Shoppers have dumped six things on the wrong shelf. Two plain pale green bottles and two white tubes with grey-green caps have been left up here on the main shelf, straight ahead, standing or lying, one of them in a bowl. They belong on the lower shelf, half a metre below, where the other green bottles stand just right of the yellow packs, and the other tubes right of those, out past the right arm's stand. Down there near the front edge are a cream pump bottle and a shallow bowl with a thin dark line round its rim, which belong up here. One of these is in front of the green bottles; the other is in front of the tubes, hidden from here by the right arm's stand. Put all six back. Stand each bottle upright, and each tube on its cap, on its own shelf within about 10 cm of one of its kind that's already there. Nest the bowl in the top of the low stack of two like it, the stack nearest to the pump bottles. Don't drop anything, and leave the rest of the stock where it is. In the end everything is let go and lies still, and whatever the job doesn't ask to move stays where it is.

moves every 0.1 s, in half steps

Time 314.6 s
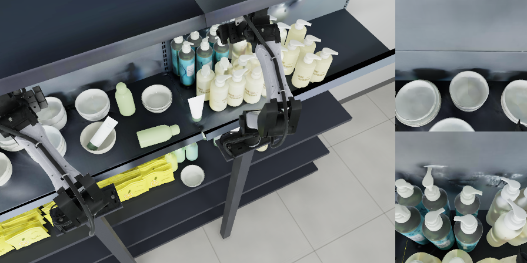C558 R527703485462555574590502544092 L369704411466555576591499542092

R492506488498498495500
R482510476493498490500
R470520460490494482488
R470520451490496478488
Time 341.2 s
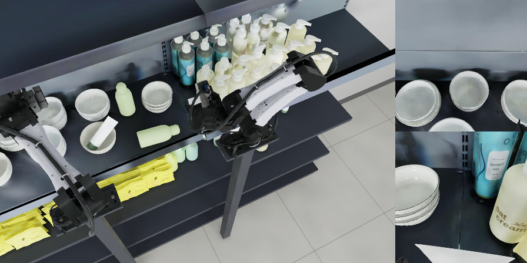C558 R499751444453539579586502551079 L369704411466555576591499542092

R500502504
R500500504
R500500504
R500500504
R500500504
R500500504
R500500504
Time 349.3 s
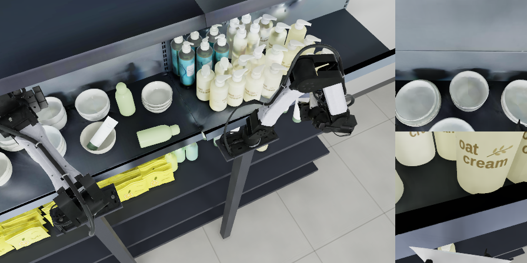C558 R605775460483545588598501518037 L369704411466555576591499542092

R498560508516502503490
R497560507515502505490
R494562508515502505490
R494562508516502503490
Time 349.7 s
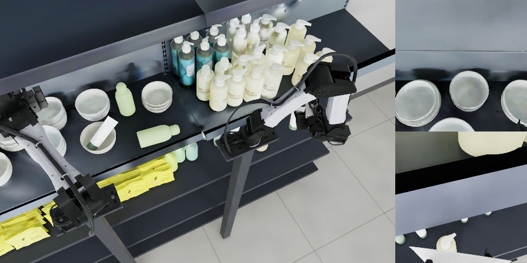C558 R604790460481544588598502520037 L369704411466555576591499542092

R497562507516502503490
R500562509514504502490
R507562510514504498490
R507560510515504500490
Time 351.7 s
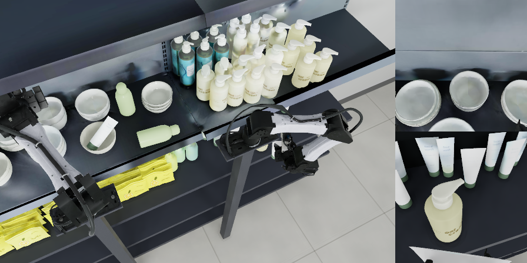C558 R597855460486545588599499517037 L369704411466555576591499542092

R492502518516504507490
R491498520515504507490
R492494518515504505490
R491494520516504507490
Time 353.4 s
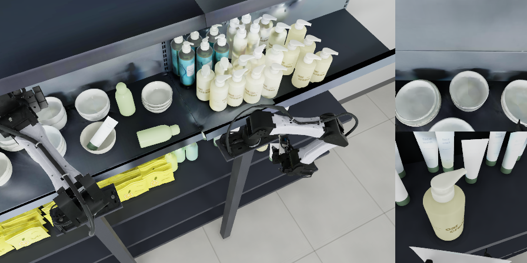C558 R595861460487545588599499515037 L369704411466555576591499542092

R495478515515502505490
R497482512511502505490
R498484510509502504490
R500486509510502502490
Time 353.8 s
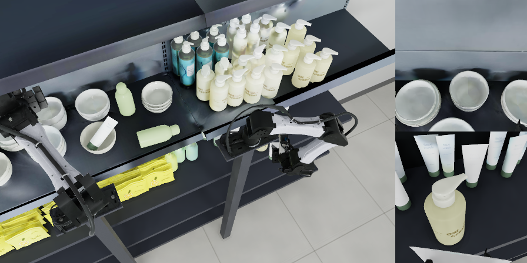C558 R595860461486542590599500515037 L369704411466555576591499542092

R500486509510502502490
R501486507508502502490
R498488508507502503490
R501488507508502502490
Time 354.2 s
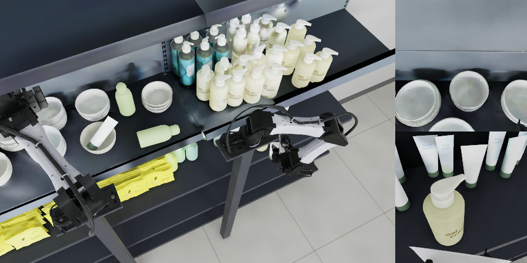C558 R595860461487542590599500515037 L369704411466555576591499542092

R499488506507500503490
R498488508508500502490
R498488508508500502490
R499488506508500502490
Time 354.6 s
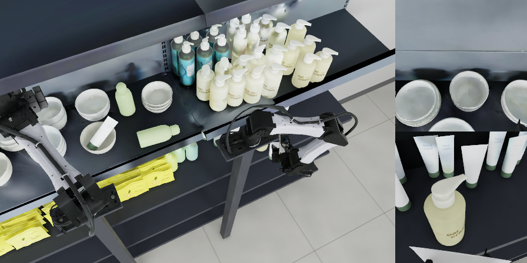C558 R595860461486542590599501515037 L369704411466555576591499542092

R499488506509500500490
R498488508509500500490
R499488506509500500490
R499488506509500500490
R489484510509498500490
R477482512508494502490
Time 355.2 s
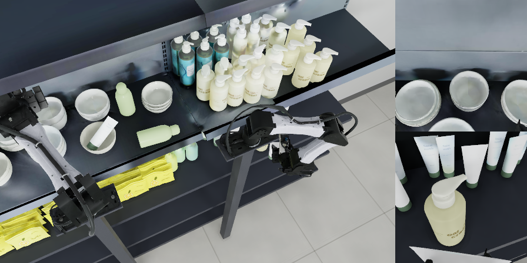C558 R595860461486542590599501515037 L369704411466555576591499542092

R452476518506484501490
R428468522506476501490
R437468517506478501490
R443478518505476498490
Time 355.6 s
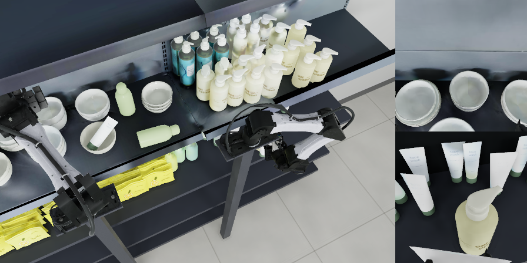C558 R584858464474541588596505526037 L369704411466555576591499542092

R447488520505474494490
R432492528507466494490
R420494531509462500490
R415500532510460502490
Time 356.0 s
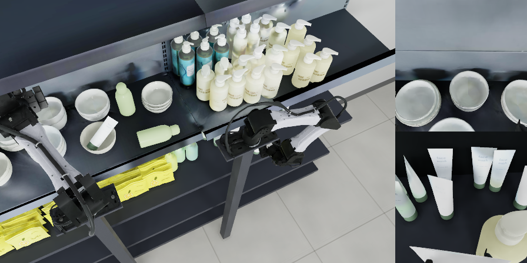C558 R573858468458541581589503545037 L369704411466555576591499542092

R416506534512460503490
R426514537515464500490
R433520540516468503490
R456532533514482504490
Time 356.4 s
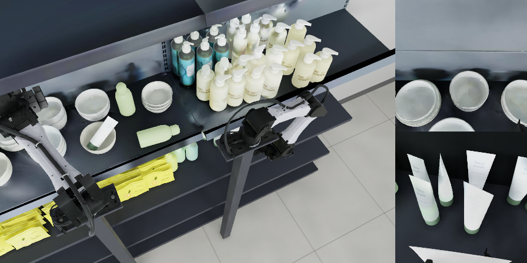C558 R560864473441539571576499565037 L369704411466555576591499542092

R476536524507494508490
R490530517504502511490
R493522515502504510490
R494516513503504508490
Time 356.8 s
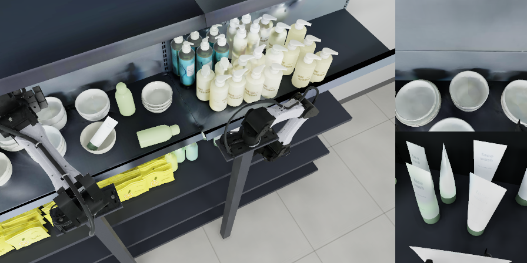C558 R559871476439539570575498566037 L369704411466555576591499542092

R493512510502504510490
R494508508502504510490
R494502508504502511490
R494500508505502509490
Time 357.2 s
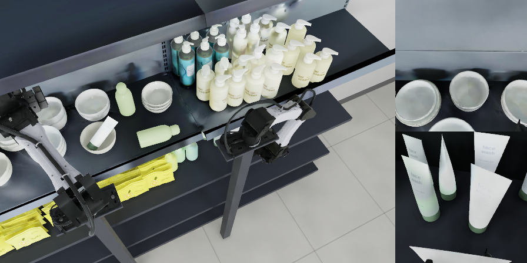C558 R558875476440539570576500566037 L369704411466555576591499542092

R495500511506502507490
R493502510505502509490
R492502507505500509490
R493498506503500508490
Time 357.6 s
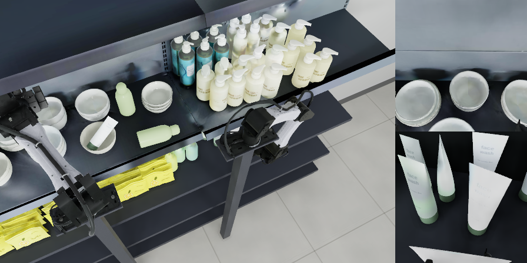C558 R558876477439536571576500565037 L369704411466555576591499542092

R496500505
R495500502
R496500500
R496500500
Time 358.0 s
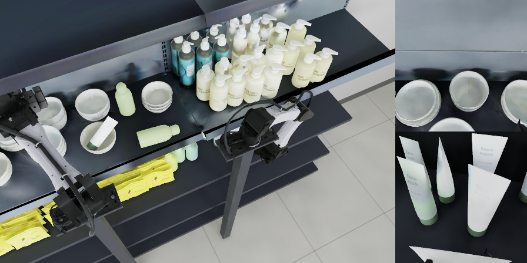C558 R557876477439536571576500565037 L369704411466555576591499542092

R496500500
R496500500
R496500500
R496500500
R496500500
R496500500
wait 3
R495500498
R494498495498500504490
R494498495498500504531
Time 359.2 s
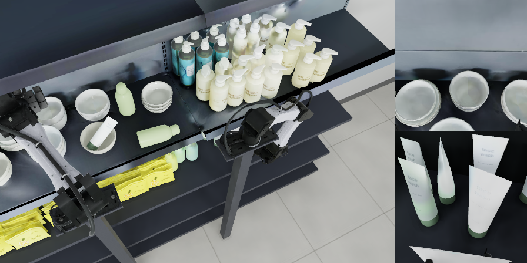C558 R557876477439535571576501565040 L369704411466555576591499542092

R494500495498502504531
R496500498500502500525
hold
R502496501
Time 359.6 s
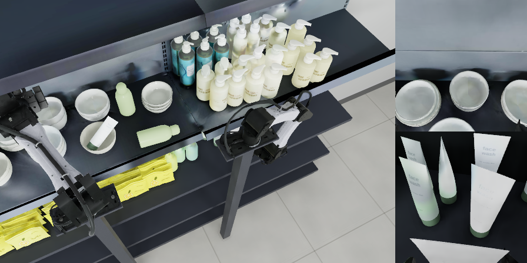C558 R556877477439535571576501565067 L369704411466555576591499542092

R502496501
R509492495 L515500507
R516488490 L527498512498502499500
R527478488503500497500 L550500521495504498495
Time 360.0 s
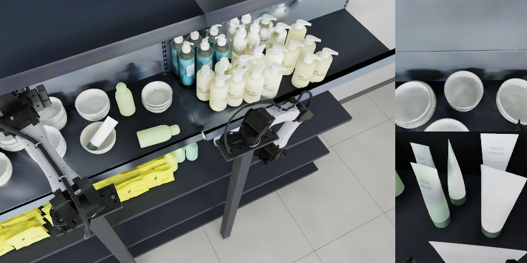C558 R554875474436534569575511565067 L373705413469556577592498538091

R544472491507502490500 L562502524494502495495
R553472500512502483500 L557494520495498498500
R563472502504504491500 L553494518498494499495
R561472497492508503500 L553498518498492499495
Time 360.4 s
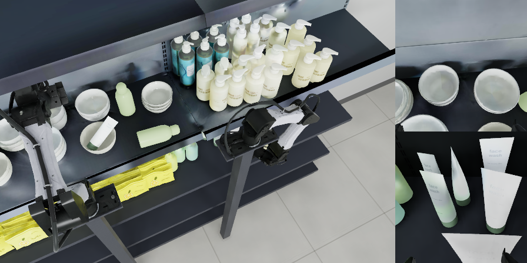C558 R556871471435532569576519562067 L387706418477559577595498530084

R569474488485514509507 L555506519498492499492
R576476482480516511507 L556510517496490498494
R597476481485518493509 L546512515496488498492
R610476480491516476506 L536514512496486498495
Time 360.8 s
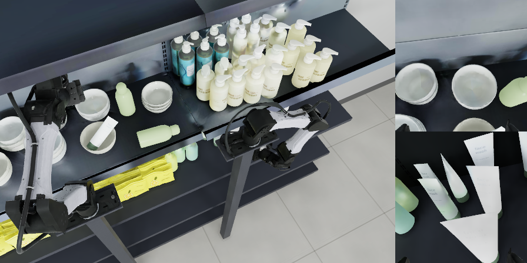C558 R564867467440534572580534550077 L400708422480561577596497527074

R616472478492516470500 L533510511498486499500
R609470477494514464507 L543510511497490501500
R601470476496512461507 L552514515497492501500
R572476482495506472500 L532506512499490502500
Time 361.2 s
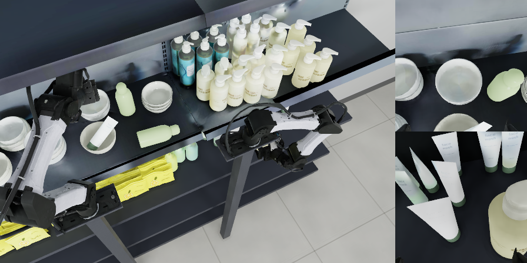C558 R578864464453544576588521542085 L410711424482564575597498525073

R573478485498504466506 L533504511502488501500
R580478488499504458506 L545502512504490502500
R584496499496510461500 L561504515504492502500
R584514514493514468500 L562506518505490502500
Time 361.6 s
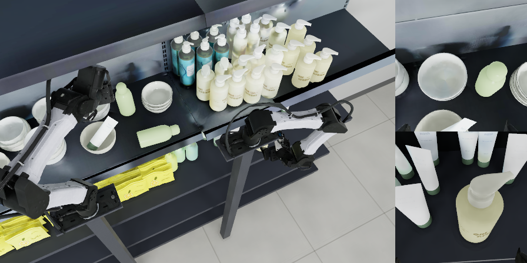C558 R587863463464552577591504540091 L419715426483566574597499524073

R547528522492512488500 L560508519508490502500
R510532527492508503500 L559508520508488502500
R490524517494504508500 L556514526510488502500
R489514506496504509500 L553518529510490502500
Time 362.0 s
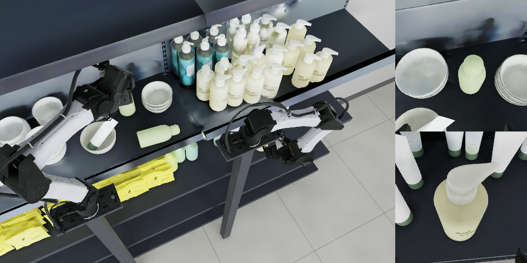C558 R591868467470556577593499537091 L433720429482566573597501523073

R501504498498504505500 L530508520511490501500
R509500500 L511516518508490502500
R507500499 L504522520508492502500
R503500497 L502538519502494505500
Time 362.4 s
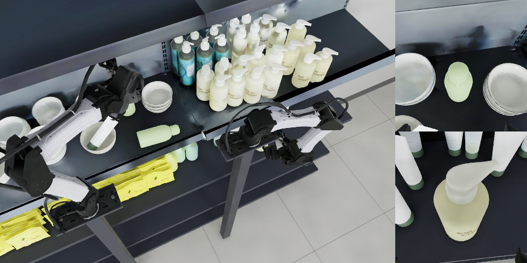C558 R591869467470556577593501536091 L438722433482562576597497525073

R503500497 L499544513497494507500
R503500497 L493538510497496507500
L489530510499496506500
L486528507499496506500
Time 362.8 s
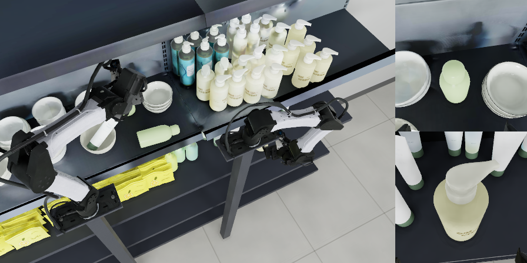C558 R591869467470556577593501536091 L439726435482562576597497525073

L485528509498496505500
L483530508497496507500
L485530509497498507500
L487528505497500507500
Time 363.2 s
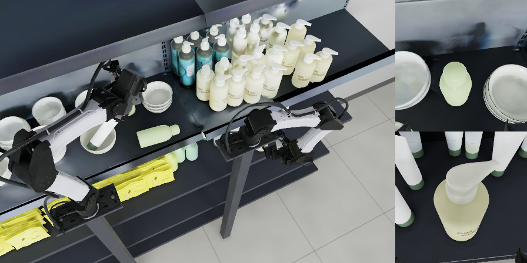C558 R591869467469556577593501536091 L438728436481562576596497527073

L488524503497500507500
L491520500495500506500
L492516498495500506500
L492514498495500506500
L491514500495500506500
L491514500495500506500
L492514498495500506500
L494514499498500505500
L494514499498500505500
L492514498497500507500
L492514498495500506500
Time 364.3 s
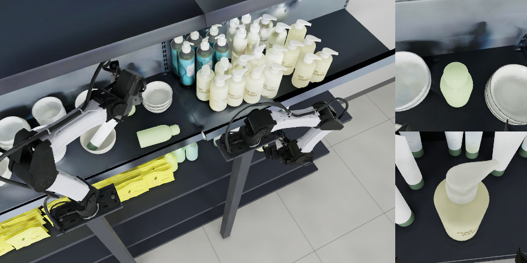C558 R591869467469556577593501536091 L437729437481562576596497526073

L492514498495500506500
L492514498496500505500
L492514498498498505500
L492514498498498505500
L492514498497498507500
L492514498497498507500
L492514498498498505500
L492512498498498505500
L492512498498498505500
L492512498498498505500
L492512498498498505500
L492512498498498505500
L492512498498498505500
L494508499
L494504499
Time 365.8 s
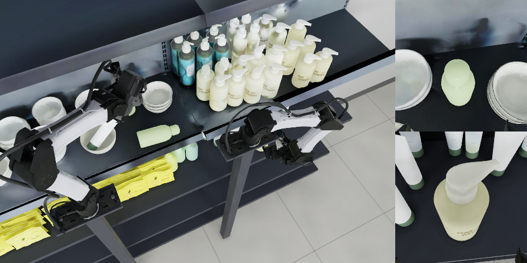C558 R591869467469556577593501536091 L437731437480562575596499526073

L496500500
L496500500
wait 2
L489518524
L483536547498500504500
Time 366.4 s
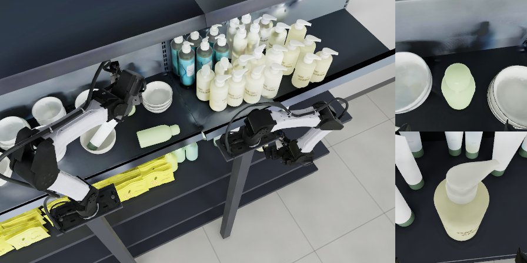C558 R591869467469556577593501536091 L436732439479561576596498528073

L485538542496502505500
L491544538493506506500
L497538540496506500500
L498532534496506500500
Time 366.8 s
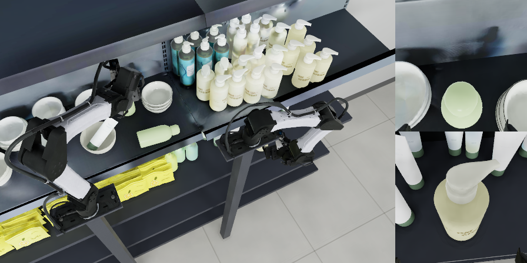C558 R591869467469556577593501536091 L433737446476561576596501529073

L498534528494506499500
L501526527496506498500
L499526526496506498500
L501522522496506498500
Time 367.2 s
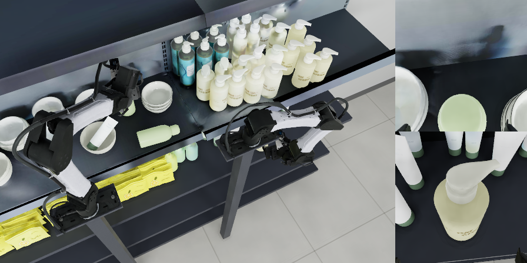C558 R591869467469556577593501536091 L431742452476562575596502529073

L505516513498506499500
L506512511498506499500
L504512511
L502514514
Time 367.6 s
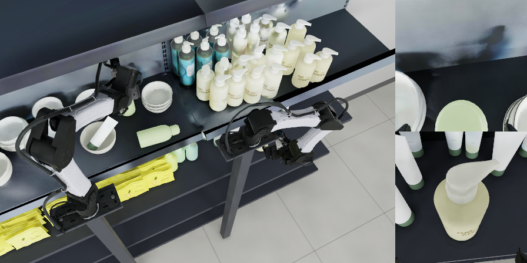C558 R591869467469556577593501536091 L431744454476562575596502528073

L502516514
L504516515
L504512511
L506506507
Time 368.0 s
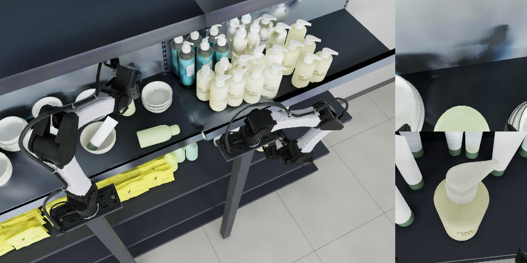C558 R591869467470556577593501536091 L430746455476562575596503528073

L507502503
L507502503
L507500503
L507502503
L507502503
L507502503
L507502503
L507502503
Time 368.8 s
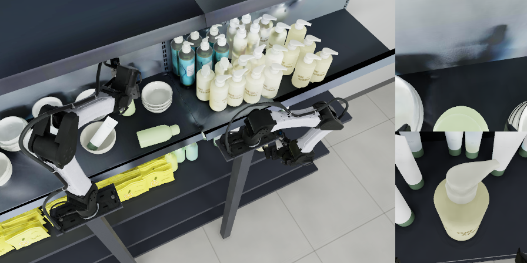C558 R591869467470556577593501536091 L430746456477562575596503528073

L505502502
L504500502
hold
hold
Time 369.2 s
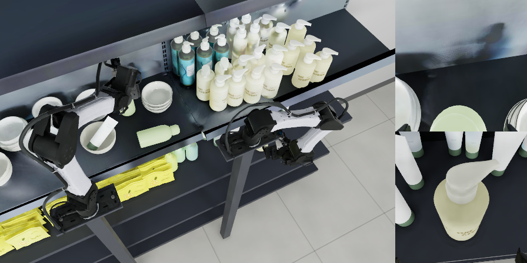C558 R591869467470556577593501536091 L431747456478563575596502527073

hold
L502498501501500498460
L502498501501500498460
L500498500501500498460
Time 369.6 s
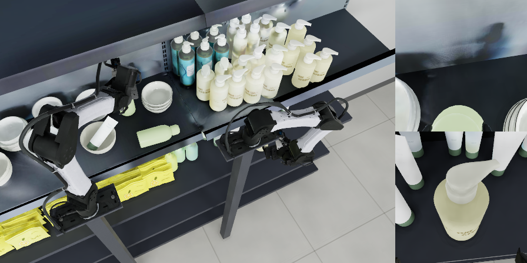C558 R591869467470556577593501536091 L431747456478563575596502526037

L500498500500498500464
L500498500500500500464
L500496500501498498465
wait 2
L498478504503498499490
L498460505
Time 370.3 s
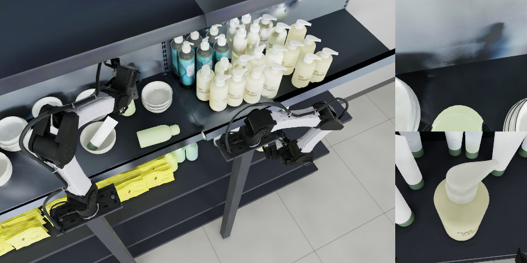C558 R591869467470556577593501536091 L431747455478563574596502526037

L497426507507498499490
L497392512513496500490
L512356497517498497490
L528320482521500497490
